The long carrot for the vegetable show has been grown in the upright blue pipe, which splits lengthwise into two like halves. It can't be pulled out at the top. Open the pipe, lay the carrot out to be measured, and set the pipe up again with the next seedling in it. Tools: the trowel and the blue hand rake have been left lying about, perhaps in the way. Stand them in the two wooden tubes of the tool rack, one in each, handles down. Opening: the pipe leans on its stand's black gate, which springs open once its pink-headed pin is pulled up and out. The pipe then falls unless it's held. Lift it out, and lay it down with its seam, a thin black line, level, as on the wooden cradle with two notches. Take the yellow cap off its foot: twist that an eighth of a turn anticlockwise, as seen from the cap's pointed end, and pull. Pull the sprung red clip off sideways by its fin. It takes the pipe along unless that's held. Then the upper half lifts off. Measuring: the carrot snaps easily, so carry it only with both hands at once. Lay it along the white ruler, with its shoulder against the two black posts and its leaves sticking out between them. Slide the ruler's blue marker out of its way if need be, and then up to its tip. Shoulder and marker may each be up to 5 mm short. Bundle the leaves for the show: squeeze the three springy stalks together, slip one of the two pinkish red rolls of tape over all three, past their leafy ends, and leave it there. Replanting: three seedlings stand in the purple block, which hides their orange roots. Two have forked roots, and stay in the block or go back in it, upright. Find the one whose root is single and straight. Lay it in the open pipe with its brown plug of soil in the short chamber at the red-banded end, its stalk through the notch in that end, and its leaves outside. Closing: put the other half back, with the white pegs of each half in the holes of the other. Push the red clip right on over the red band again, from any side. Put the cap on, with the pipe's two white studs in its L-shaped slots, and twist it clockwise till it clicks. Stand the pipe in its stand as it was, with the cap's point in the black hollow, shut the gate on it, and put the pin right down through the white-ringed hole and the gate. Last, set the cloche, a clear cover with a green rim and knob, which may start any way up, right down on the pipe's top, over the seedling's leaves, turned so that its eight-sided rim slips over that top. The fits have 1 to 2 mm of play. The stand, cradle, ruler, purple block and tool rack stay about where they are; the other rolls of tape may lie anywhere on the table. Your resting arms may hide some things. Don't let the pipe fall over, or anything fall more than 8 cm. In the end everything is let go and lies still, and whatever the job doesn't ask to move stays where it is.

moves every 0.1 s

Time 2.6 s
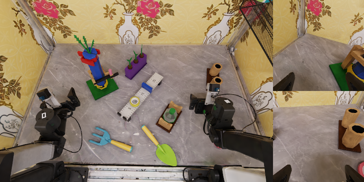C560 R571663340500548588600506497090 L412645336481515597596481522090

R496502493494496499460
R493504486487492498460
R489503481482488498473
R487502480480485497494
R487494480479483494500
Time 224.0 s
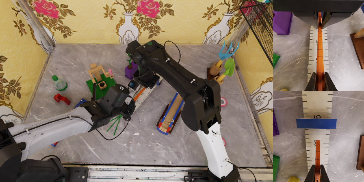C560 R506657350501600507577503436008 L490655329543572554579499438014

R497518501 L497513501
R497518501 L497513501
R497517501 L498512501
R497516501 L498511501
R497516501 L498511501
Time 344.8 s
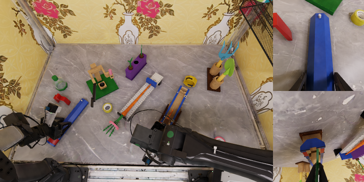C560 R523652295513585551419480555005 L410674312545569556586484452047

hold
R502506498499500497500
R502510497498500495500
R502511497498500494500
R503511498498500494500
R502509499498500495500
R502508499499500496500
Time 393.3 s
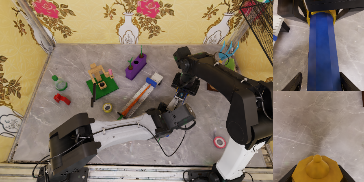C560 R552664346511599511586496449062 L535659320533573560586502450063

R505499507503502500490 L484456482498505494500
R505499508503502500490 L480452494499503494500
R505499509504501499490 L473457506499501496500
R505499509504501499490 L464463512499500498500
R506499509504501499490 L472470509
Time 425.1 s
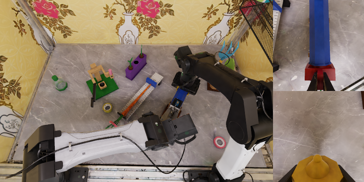C560 R552664348511599513585497448062 L524648299525587543586500449009

R501498499500500500514 L501503500499500500522
R500496500500500500514 L504497500500500498522
R500482500503500501513 L506491500500501495518
R501464497504500501500 L509481500501501492500
R501451497506500502500 L509475500502501490500
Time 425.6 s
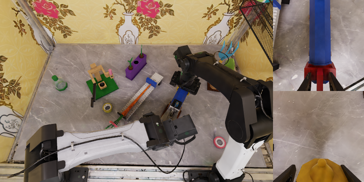C560 R552663350510598514585499448075 L524649299523588542586501449030

R502433495509500503500 L504459502502500483500
R503420492510500503500 L499443505502498477500
R503434490506484499500 L488441512502494474500
R503456487501469493500 L481446520502490474500
R505480483495457488500 L475461523501488477500
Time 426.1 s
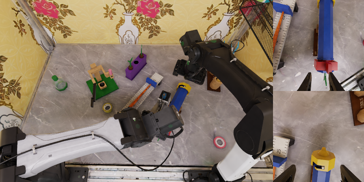C560 R551645352507596526592503462075 L516638302535583544588487455030

R505489483492451485500 L473470522500488479500
R505489485493447484500 L474471521500489479500
R504489486493446484500 L474468521501489479500
R503489487495460489500 L487468515502492481500
R503489487495459489500 L486470514503492481500
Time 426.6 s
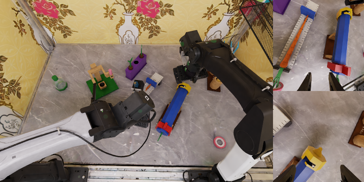C560 R551645351509597524598487514075 L502635310537580547592475470030

R503489487495455488500 L481472515503491481500
R503489487494450486500 L472473516503489481500
R503489487494446485500 L468469518505487480500
R503489487493444485500 L470469516506488479500
R502489487493445485500 L471472514506488480500
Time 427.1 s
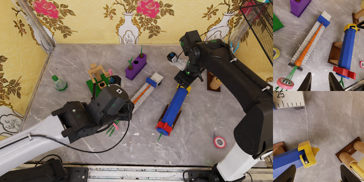C560 R551645350510596524572476565075 L488633314540575553591463485030

R499489481494455489500 L470473513506488480500
R496490476495464492500 L469473512507488480500
R495490472495473495500 L470474511508489481500
R493488470496477497500 L470474510509489481500
R489486470497478498500 L469474511509489481500
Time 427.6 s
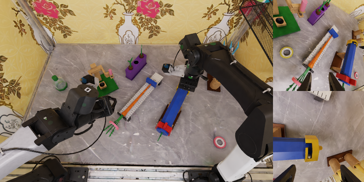C560 R551646346511597523533475591075 L469631318539568562585448502030

R489487470497479499500 L471474511509490481500
R489488469496479499500 L471477512511489482500
R490489469496479499500 L471480512512489482500
R490489470496481500500 L473482512512490484500
R489489468495480500500 L472486513514489485500
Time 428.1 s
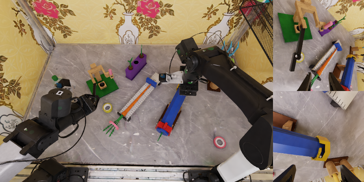C560 R549646340511597523510476597075 L452632321534560572575437517030

R488489467495480500500 L473488514515489485500
R489490467494481500500 L474491513515490486500
R488491463493478499500 L477491513514490488500
R488492461493476499500 L479491512514490490500
R487492457492473498500 L479493511514490491500
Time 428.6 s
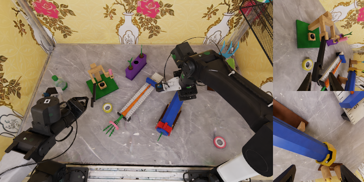C560 R544646335509597521486480597075 L439641323525555580565429528030

R487492457492472499500 L476495511513489492500
R488492457492472498500 L485487511513493493500
R489493457492472498500 L496478511513497495500
R489493456492472498500 L503472511514501496500
R490493456492472498500 L504473509513501497500
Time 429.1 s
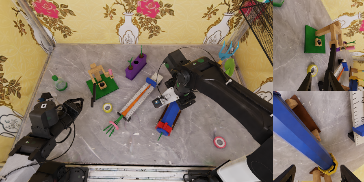C560 R538646326507598519454486588075 L434645324520552583559426532030

R491493456491472498500 L503475508511501497500
R492493456491472497500 L503477507511501497500
R493494458491474497500 L503478507510501497500
R495494459491477497500 L503478507510501498500
R498493463492480498500 L503478506510502498500
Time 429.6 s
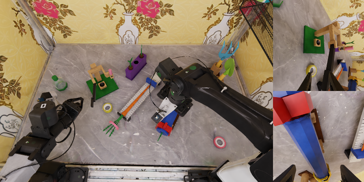C560 R533647318506599516429493570075 L434644324520552583559426532030

R502493468493486499500 L503478507510502498500
R503492470493488499500 L503478507510502498500
R503492470493489499500 L503478507510501498500
R502493469493489499500 L503477507510501498500
R502493469493489499500 L503478507510501498500
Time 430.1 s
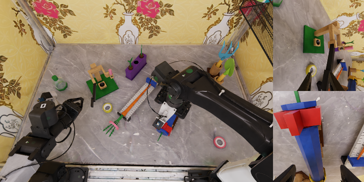C560 R531647315506599514420496560075 L434644324521552583559426532030

R503493469493489499500 L502478507510501498500
R504492471493490499500 L502478507510501498500
R505492473494493499500 L503477507510501498500
R507492476494495500500 L503478507510501498500
R507492477495497500500 L503477507510501498500
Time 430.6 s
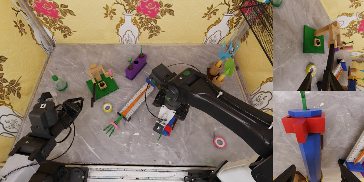C560 R530647313506599514416498554075 L434644324521552583559426532030

R508492478495498500500 L502477507510501498500
R508492478495498500500 L502477507510501498500
R508492478495498500500 L503477507510501498500
R508492478495498500500 L503478507510501498500
R508492478495498500500 L503478507510501498500
R508492478495498500500 L502477507510501498500
R507492481495498500500 L502477507510501498500
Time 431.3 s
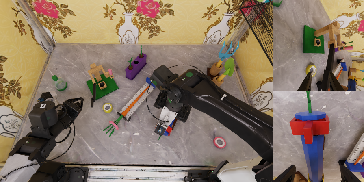C560 R530646311506599513415498553075 L434644324521552583559426532030

R505496486495499500500 L503478507510501498500
R504500491496500499500 L503478507510501498500
R502502495 L503478507510501498500
R502501496 L502477507511501498500
R502501497 L502477507511501498500
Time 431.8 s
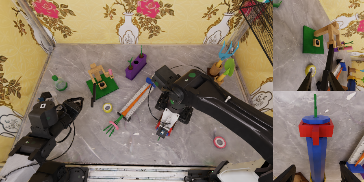C560 R531645308505599511415499553075 L434643324521550584558425531030

R502501497 L503480506509501498500
R501501497 L502483505508501499500
R501501497 L502485504507501499500
R501501497 L502484504507501499500
R501501497 L502484504507501499500
R501501497 L502484504507501499500
R501501498 L502485504507501499500
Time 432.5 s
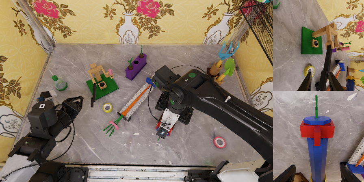C560 R531645308505599510415499552075 L434642325521549585558424530030

R501501499 L502485504507501499500
L502486504506501499500
L502488504505501499500
L502489504505501499500
L502489504505501499500
R496512507503500501500 L502489504505501499500
R493522512506500502500 L502489503505501499500
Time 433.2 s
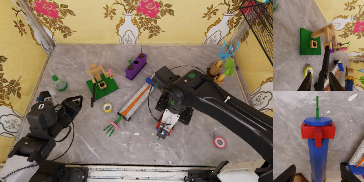C560 R531645307505599509415500552075 L434641325521548585558424528030

R492521513506500502500 L502489503505501499500
R492521512505500502500 L502491503504501499500
R493519511504500502500 L501492502504501499500
R496518507 L501492502504501499500
R497518506 L501493502503500500500
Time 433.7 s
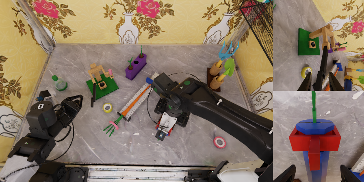C560 R531654308504599511415498552075 L434640325522546586558423526030

R497516507 L500494502
R497515506 L500494502
R498513505500500499500 L500494502
R500512504 L500494502
R501512502499500498500 L500494502
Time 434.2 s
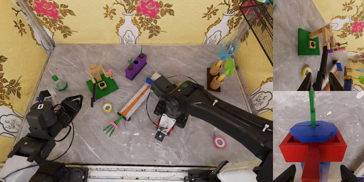C560 R531658308505599511415498552075 L434640325522546586558423526030

R503512501 L500494502
R503512501499501498500 L500494502
R502510501 L500494502
R501507503 L500494502
R500505504 L500495501
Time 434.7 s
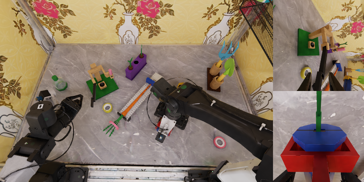C560 R532660307506599509415500552075 L435640326522545586558422526030

R500505504 L500496501
R500505504 L500496501
R500505504 L500497501
R500505504 L500497501
R500505504 L500497501
R501504503 L500497501
R501503503 L500497501
R502501502 L500497500
